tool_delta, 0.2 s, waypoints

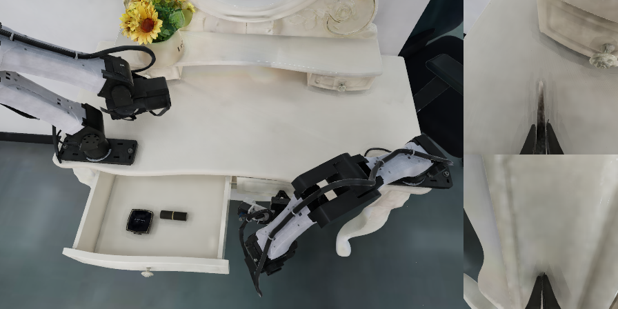R 127 842 328, 11 43 90, 4 -90 42, 0. L -291 715 549, -25 78 58, 94 5 34, 9. Camera 908, -1 88 48, 100 1 0

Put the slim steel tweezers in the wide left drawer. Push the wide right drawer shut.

R499512517497502498500 L508510493497502496491
